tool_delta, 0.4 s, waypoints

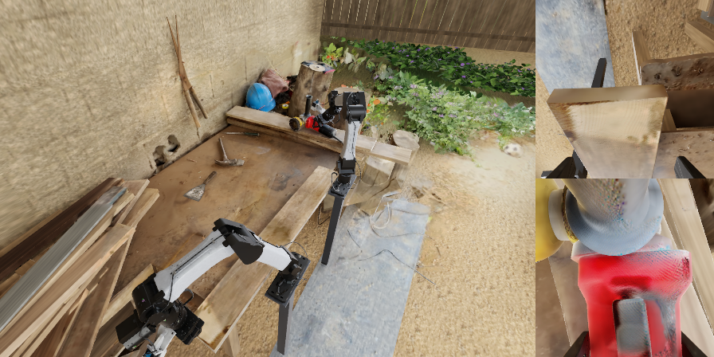R 305 782 1484, -44 80 42, 72 3 70, 62. L -232 830 337, 13 97 21, -82 -1 58, 74. Camera 929, 0 63 77, 100 0 0

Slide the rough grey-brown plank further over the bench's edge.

R499504504497500500460 L520486511501496497499
